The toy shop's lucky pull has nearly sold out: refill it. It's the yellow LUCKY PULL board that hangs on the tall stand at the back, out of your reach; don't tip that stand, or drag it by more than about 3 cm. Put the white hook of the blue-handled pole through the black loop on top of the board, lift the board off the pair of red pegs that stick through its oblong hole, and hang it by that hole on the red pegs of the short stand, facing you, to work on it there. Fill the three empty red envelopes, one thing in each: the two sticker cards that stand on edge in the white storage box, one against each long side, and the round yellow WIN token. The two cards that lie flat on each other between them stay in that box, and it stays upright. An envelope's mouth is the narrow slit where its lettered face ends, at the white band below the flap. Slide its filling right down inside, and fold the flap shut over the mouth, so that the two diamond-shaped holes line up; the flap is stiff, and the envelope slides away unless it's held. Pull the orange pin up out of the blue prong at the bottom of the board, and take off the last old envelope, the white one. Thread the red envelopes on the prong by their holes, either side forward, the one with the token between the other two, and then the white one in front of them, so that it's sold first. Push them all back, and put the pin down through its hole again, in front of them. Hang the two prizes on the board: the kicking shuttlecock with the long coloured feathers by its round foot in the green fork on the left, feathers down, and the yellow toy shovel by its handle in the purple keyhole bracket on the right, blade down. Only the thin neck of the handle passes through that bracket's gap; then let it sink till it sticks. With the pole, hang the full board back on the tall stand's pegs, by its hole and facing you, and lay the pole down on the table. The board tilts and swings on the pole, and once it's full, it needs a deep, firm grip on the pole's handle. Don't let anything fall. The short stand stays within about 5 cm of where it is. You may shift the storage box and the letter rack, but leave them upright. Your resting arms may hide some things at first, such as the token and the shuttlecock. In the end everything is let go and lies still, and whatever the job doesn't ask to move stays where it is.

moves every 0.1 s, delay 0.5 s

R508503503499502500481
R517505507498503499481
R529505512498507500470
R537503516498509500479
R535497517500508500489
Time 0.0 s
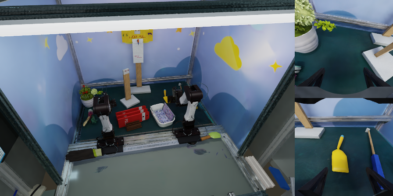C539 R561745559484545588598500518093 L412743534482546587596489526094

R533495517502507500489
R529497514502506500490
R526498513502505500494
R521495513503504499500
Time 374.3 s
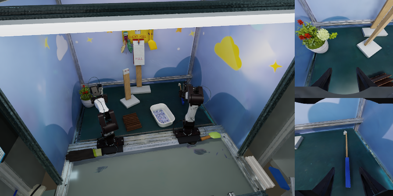C539 R587736563504548587600500495060 L408714514494557582600501507059

hold
hold
hold
hold
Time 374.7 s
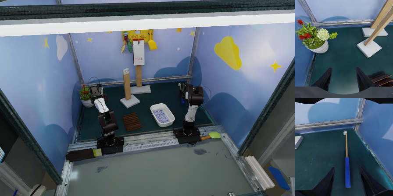C539 R587736564504548587600500495060 L408714514494557582600501507059

hold
hold
hold
hold
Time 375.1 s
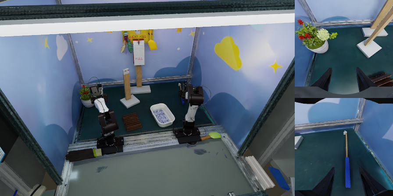C539 R587736564504548587600500495060 L408714514494557582600501507059

done
